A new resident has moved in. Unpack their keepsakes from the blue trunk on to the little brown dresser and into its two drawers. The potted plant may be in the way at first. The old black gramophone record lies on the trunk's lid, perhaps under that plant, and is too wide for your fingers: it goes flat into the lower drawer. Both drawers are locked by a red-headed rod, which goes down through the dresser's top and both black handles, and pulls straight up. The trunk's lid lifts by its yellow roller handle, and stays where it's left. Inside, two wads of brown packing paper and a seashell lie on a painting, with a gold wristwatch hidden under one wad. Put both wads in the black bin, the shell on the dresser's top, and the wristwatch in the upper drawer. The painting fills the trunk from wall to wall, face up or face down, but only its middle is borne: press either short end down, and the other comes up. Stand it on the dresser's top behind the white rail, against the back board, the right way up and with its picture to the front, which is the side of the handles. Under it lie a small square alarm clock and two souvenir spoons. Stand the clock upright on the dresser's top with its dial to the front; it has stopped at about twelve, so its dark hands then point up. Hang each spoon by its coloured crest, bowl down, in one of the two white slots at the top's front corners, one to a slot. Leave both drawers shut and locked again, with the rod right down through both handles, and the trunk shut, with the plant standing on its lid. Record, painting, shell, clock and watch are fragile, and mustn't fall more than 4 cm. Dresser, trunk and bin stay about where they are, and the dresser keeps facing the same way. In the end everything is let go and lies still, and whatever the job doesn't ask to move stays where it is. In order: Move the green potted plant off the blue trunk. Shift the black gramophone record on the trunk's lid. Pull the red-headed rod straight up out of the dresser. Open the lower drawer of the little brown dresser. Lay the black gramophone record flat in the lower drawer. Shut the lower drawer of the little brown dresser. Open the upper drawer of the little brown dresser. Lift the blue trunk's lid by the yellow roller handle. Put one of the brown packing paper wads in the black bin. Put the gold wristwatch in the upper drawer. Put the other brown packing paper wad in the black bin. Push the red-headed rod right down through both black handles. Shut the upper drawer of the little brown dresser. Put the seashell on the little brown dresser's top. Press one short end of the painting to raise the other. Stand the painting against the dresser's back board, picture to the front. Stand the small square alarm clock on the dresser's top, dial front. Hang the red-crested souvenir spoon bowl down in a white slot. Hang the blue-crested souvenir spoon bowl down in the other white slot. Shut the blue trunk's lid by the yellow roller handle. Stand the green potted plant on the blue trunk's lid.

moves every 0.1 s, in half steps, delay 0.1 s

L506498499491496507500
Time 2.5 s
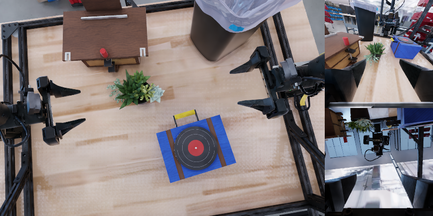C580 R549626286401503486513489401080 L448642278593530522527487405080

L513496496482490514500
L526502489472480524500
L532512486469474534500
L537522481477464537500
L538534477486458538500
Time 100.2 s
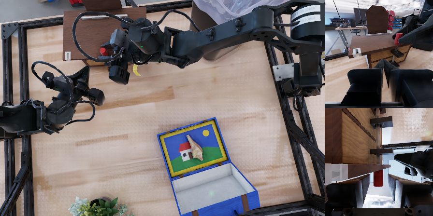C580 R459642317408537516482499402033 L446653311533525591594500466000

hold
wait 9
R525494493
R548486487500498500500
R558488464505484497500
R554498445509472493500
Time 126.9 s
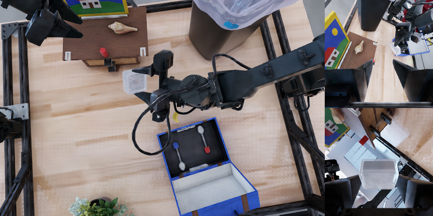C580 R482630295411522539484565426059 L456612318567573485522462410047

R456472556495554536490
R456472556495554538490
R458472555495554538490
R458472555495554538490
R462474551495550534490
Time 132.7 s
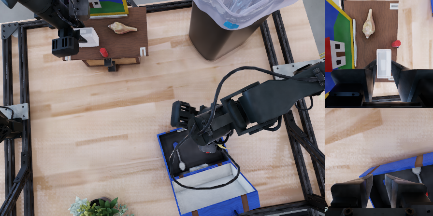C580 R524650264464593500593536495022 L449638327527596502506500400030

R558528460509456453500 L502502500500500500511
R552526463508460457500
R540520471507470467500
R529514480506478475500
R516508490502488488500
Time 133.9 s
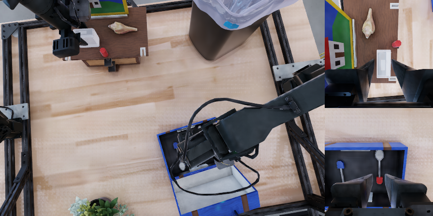C580 R536656256499600499596502528022 L449637327527596502506500400041

L491444495503498496500
L495450489503498494500
L518466474507498481500
L536476461510500469500
L552492433510506457500
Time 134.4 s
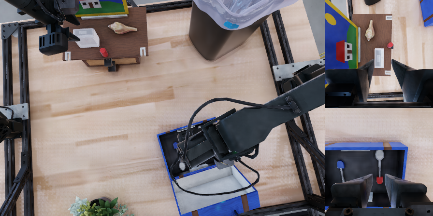C580 R536656256499600499596502528022 L451626322538592506507504400041

L556498415512512447500
L555512397504522442494
L550520390500528441494
L542522387494532445493
L540524387491532450500
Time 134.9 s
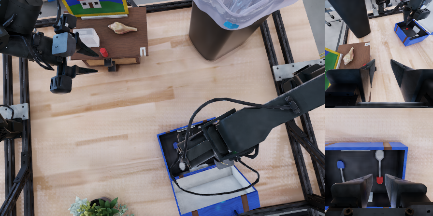C580 R536656256499600499596502528022 L463629297576564498492506401035

L537516392488530456500
L537508396487528460500
L533498410489524466500
L528496419490520472500
L523494441493512481500
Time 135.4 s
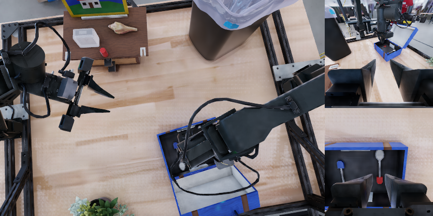C580 R536656256499600499596502528022 L472631273590535474471503404033

L518492456494508487500
L511496481497504494500
L503498494
hold
hold
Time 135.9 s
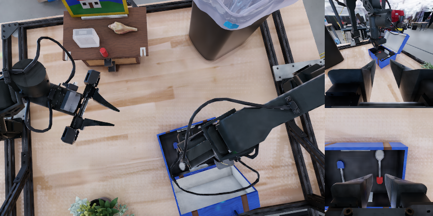C580 R536656256499600499596502528022 L475630268591529470468502405033

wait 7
R500516500
R500532500
R500538500
R500534498
R498530498
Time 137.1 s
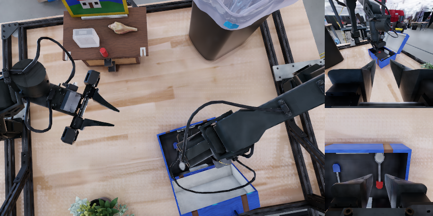C580 R536662256499600499596502528022 L475630268591529470468502405033

R498532500
R500530500
R500530500
R500518500500500500494
R502508500502500498494
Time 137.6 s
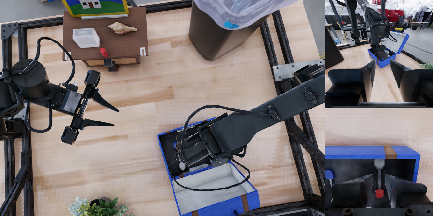C580 R536669256499600499596502528019 L475630267591529470468502405033

R500500500500500500489
R500500500500500500490
R500500500500500500492
R500500500500500500495
hold
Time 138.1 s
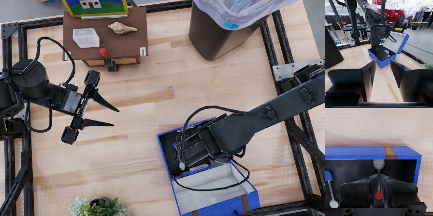C580 R536669256499600499596501528004 L475630267591529470468502405033

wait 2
R500478502500500500504
R500458500
R500442500
R502438502
R502446502
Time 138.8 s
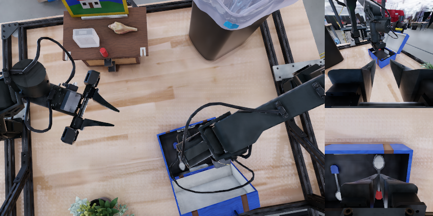C580 R536659256499600499596501528004 L475630267591529470468502405033

R502454500
R500476500
R500492500
hold
hold
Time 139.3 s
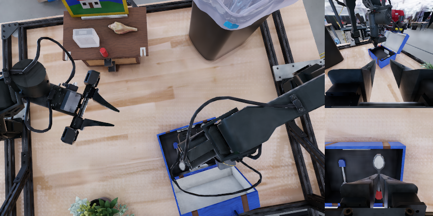C580 R536653256499600499596501528004 L475630267591529470468502405033

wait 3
R490498501495510505500
R480496501488520512500
R467494503479532521500
R459490502472540526500
R455490504470544528500
R455488504470546530500
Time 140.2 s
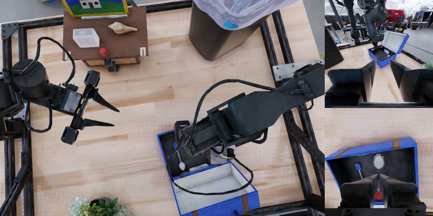C580 R528652257479597485598521499004 L475630267591529470468502405033

R453488505470548530500
R453488503470546530500
R452488507470546530500
R454488508470546530500
R454486508470548530500
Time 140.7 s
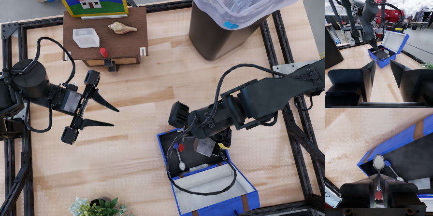C580 R517650258447581477579539453004 L475630267591529470468502405033

R454488508470548530500
R454486508469548532500
R456486510467548532500
R456486508468546530500
R456488508470546530500
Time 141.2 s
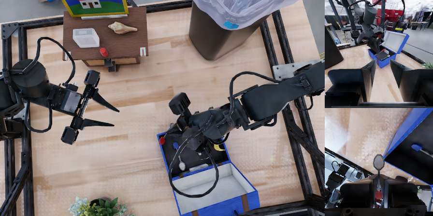C580 R505647260419558487541538417004 L475630267591529470468502405033

R456490510470548530500
R458488510468548530500
R458488508468546530500
R456488508470546530500
R460488509472544528500
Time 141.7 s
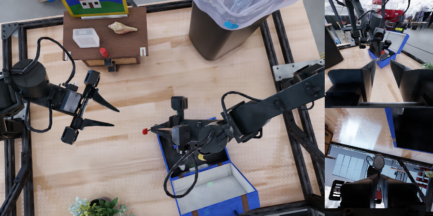C580 R494644262407534512494520402004 L475630267591529470468502405033

R464488509472540526500
R471490506479532521500
R479494505484524516500
R490496503493512507500
hold
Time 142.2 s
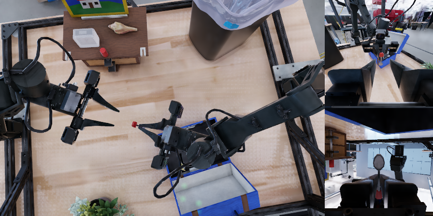C580 R487643263408522531468501405004 L475630267591529470468502405033

hold
hold
hold
L515508494
L532514490
L540514487
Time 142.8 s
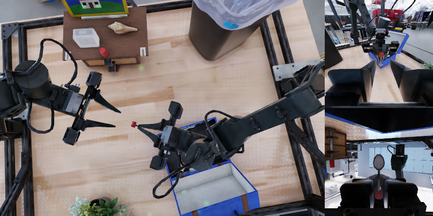C580 R487643263408522531468501405004 L477632266591529469467502406033

L542512490
L540512487
L538510487
L521506493500498500494
L506502499500500500494
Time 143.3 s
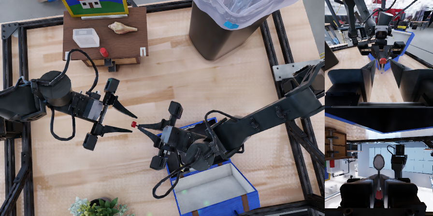C580 R487643263408522531468502405004 L486634263591529470468503405031

L500500500500500500487
L500500500500500500487
L500500500500500500487
L500500502500500500489
L500502500500500502492
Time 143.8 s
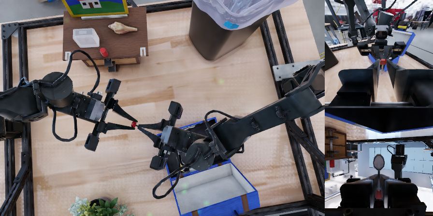C580 R487643263408522531468502405004 L486635264591529470468502405015

L500502500500500502495
L500498500500500500495
L500500500500500500504
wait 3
R500500500500500502514
R500502500500500500513
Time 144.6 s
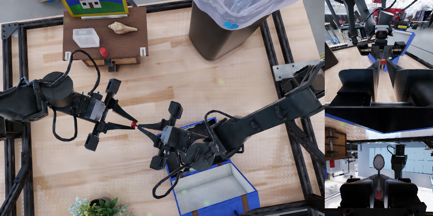C580 R487643263408522531468501405007 L486635264591530470468502405015

R523496493498500500509
R547492484
R557494480496500499500
R555496483492500497500
R537508493481498489500
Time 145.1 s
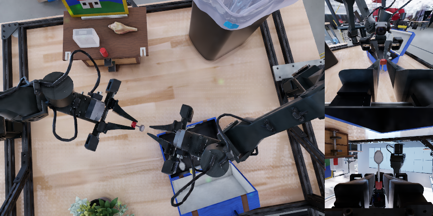C580 R497641260408524531468499405016 L486635264590530470468502405015

R520516499472498486500
R510526503459500476505
R510526501452500467505
R508524501451502459506 L481502518498486502500
R508520499452504455500 L463506535497474504500
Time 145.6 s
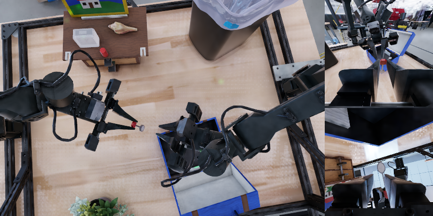C580 R501646260418554519463475410021 L485634264591530471469502405015

R506512497454508453505 L437514558497460508500
R509510493457510449500 L423514570497452510500
R509506491459512448505 L414516579494444511500
R509506491461514448500 L412516582494440511500
R512506490461516448500 L408516582495440509500
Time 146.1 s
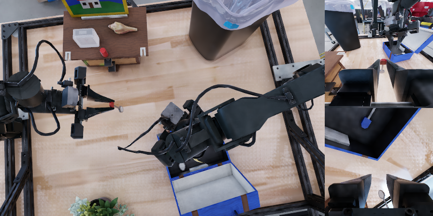C580 R503648259450587500440466428028 L467638282592537510512498401015

R514506490463518448500 L408518582496442512500
R514508490463520448500 L405518584496442512500
R516512490463522448500 L408514582495442509500
R518516488463522448500 L413516575495446509500
R520522489463524450500 L420514569497448510500
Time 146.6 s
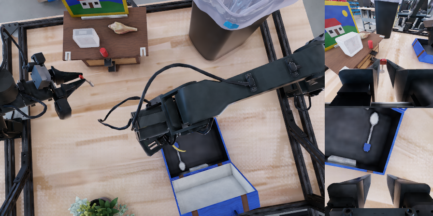C580 R507650257490597476415479452028 L444641302573546551559498419015

R524528489466522455500 L438510554497460508500
R521528493467520461500 L454506540497472506500
R517526494474516470500 L477504519498486502500
R513524496481510479500 L493500505
R508514497491506491500
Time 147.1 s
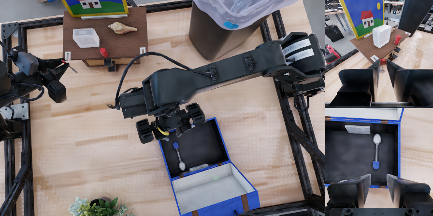C580 R511656256513587453405498470028 L434643311558550565575500433015

R503504496
R500502500
hold
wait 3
L497500506
L496498512
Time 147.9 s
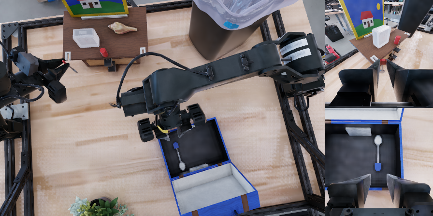C580 R512657255513586451404499471028 L434643311557549565575500434015

L496498514
L496498514
L496502512
L499500510
L503500506
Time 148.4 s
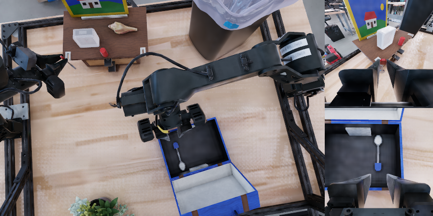C580 R512657255513586451404499471028 L433642314558549565575499434015

L503500505
L503500505
L504500503
L501500504
L501498506
